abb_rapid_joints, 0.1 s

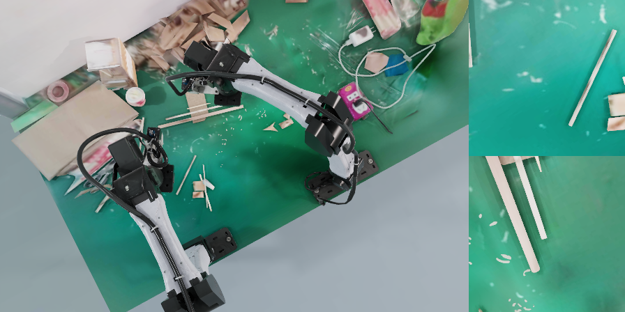R joints 29 116 106 -80 2 -30, 340 -48 130, 1 -2 -100, 86 -51 2, 40. L joints -1 75 70 -77 7 30, 236 209 170, 15 -11 -98, -52 -85 2, 30. Camera 87 71 1225, 9 -5 -99, -48 -88 0
T_ROB_R: MoveAbsJ [29.1,115.9,105.6,-80.2,2.2,-30.1], vmax, fine, tool0;
T_ROB_R: g_MoveTo 39.7;
T_ROB_L: MoveAbsJ [-0.7,75.0,70.3,-77.1,6.6,30.5], vmax, fine, tool0;
T_ROB_L: g_MoveTo 30.3;

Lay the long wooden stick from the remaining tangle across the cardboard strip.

T_ROB_R: MoveAbsJ [24.1,107.7,100.8,-82.5,1.2,-28.1], vmax, fine, tool0;
T_ROB_R: g_MoveTo 40.2;
T_ROB_L: MoveAbsJ [-5.7,75.6,64.6,-74.1,4.3,34.0], vmax, fine, tool0;
T_ROB_L: g_MoveTo 29.8;
